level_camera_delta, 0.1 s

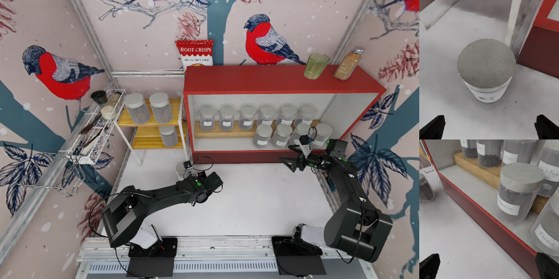R 352 641 459, -69 39 61, 67 1 75, 91. L -98 758 393, -35 61 71, 90 1 43, 91. Camera 883, 0 76 65, 100 0 0

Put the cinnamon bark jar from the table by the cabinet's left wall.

R500500500500500500501 L504498505506504500501
